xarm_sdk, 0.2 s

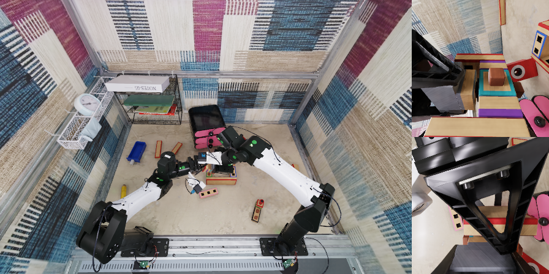R 272 2 243, 19 46 -86, 98 1 22, 52. L 295 34 228, 33 -94 -11, 23 19 -95, 63. Camera -105 47 911, 63 -1 -78, -1 -100 1
right.set_servo_cartesian([272.4, 1.6, 243.1, 165.6, -26.9, 96.9])
right.set_gripper_position(493)
left.set_servo_cartesian([294.7, 33.7, 227.6, -96.6, 16.2, -162.3])
left.set_gripper_position(601)

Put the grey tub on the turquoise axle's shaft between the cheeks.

right.set_servo_cartesian([273.2, 0.8, 241.7, 165.6, -26.3, 96.7])
right.set_gripper_position(99)
left.set_servo_cartesian([288.5, 30.1, 248.3, -93.6, 18.4, -163.4])
left.set_gripper_position(211)
